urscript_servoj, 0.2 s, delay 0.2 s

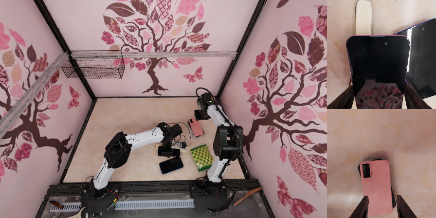R joints -2 105 84 -49 -1 -6, 423 -317 121, 35 1 -94, 7 -100 2, 39. L joints -58 126 103 -61 7 35, 214 -88 48, -5 -13 -99, -100 8 3, 70. Camera -127 -41 893, 64 -2 -77, -3 -100 0
servoj([-0.0358, 1.8319, 1.4735, -0.8509, -0.0217, -0.1042]) # right
rq_move(149) # right
servoj([-1.0133, 2.2020, 1.7910, -1.0625, 0.1163, 0.6175]) # left
rq_move(63) # left

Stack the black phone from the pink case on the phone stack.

servoj([-0.1637, 1.7536, 1.3860, -0.8810, -0.0332, -0.1614]) # right
rq_move(148) # right
servoj([-0.9525, 2.2283, 1.8746, -1.0466, 0.1840, 0.7776]) # left
rq_move(81) # left
